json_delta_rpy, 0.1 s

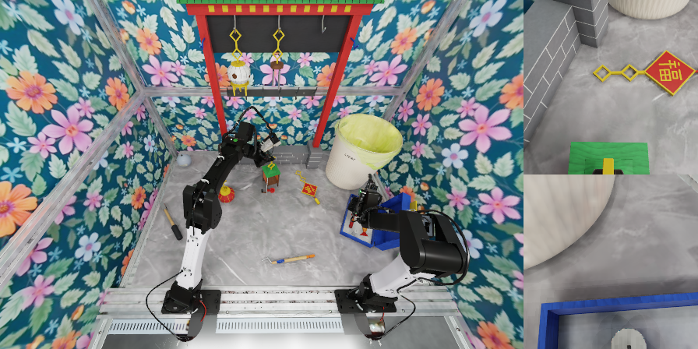R 382 -418 28, 64 -40 -66, -53 -85 0, 27. L 519 12 201, 27 -74 -61, -94 -33 -1, 5. Camera -46 62 799, 62 0 -78, 0 -100 0

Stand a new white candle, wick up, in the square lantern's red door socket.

{"right": {"grip": 0.32}, "left": {"grip": 0.00}}
